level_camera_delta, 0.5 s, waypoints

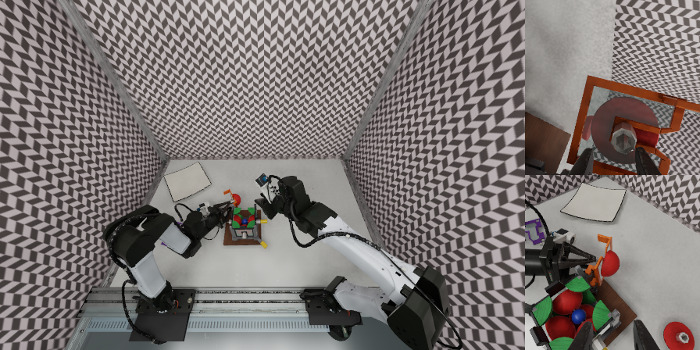R -14 554 342, -65 53 54, 64 1 77, 30. L -162 707 395, 57 19 80, -5 -96 27, 31. Camera 799, -1 77 63, 100 1 0

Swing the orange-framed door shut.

R500500500499501500501 L492489487503500499501
